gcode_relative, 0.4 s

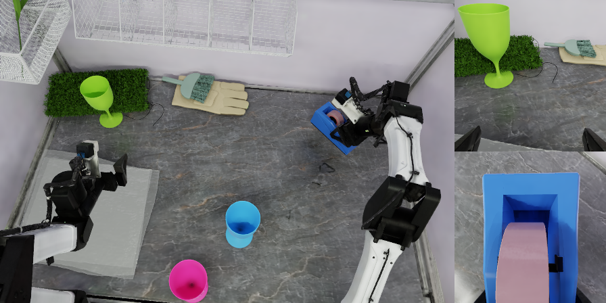R 552 -343 89, 37 39 -84, 69 -72 -3, 59. L 391 313 109, 95 -7 -30, -6 -100 4, 91. Camera 14 -29 913, 47 2 -88, 8 -100 2

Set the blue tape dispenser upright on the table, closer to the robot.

T1 G91 G1 X-0.2 Y1.4 Z0.9 A0.0 B0.0 C0.0 S45.2
